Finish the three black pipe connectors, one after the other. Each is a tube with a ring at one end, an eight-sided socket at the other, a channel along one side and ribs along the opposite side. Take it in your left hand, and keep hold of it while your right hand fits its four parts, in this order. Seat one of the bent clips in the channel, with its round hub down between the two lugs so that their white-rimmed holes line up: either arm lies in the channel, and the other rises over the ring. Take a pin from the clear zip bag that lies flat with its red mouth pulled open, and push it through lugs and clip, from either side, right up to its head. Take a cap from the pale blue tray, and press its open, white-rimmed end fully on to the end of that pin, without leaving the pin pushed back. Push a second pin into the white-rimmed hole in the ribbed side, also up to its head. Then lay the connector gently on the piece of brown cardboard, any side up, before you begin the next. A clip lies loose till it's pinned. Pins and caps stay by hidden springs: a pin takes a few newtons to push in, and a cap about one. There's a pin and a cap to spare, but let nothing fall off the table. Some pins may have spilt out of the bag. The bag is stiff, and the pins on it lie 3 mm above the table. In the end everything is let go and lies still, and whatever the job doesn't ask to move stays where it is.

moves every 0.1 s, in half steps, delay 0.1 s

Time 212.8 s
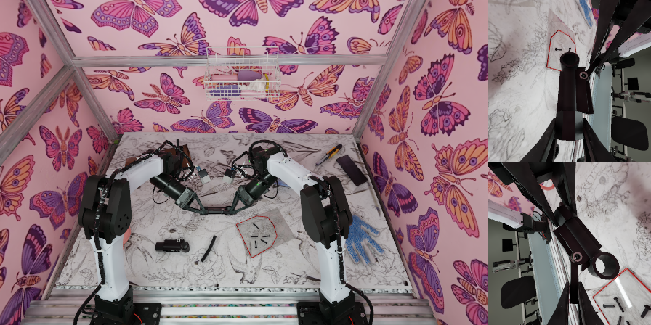C552 R490688346432558455533578553009 L464694346576554463529422445030

R498508506
R498508506
R498508506
R498506503
R499504502
hold
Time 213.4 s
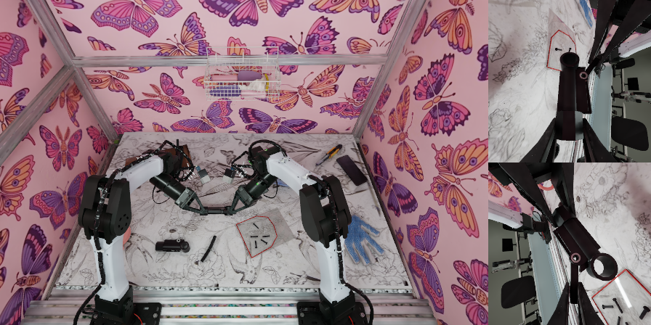C552 R489688346432558455532578553009 L464694346576554463529422445030

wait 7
R502502501499502497532
R502502501499502497532
R502502501499502497523
hold
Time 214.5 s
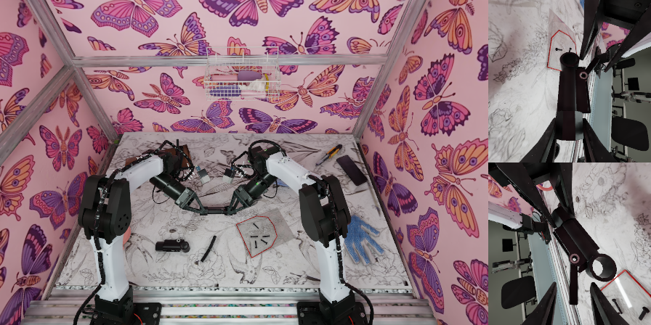C552 R489688346432558455533578553039 L464694346576554463529422445030

hold
hold
hold
hold
R523486505
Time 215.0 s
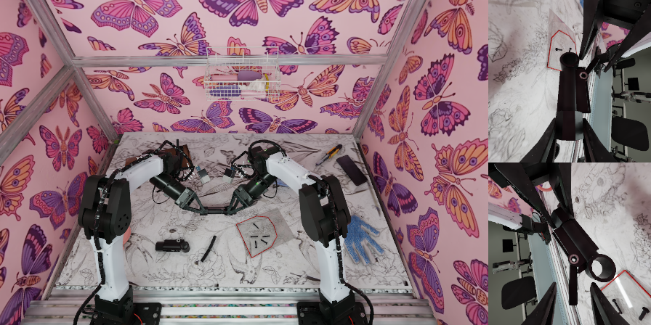C552 R489689347432558455533579552040 L464694346576554463529422445030

R543472511500498500500
R561464513506494499500
R569466507508490495500
R557496482516480486479
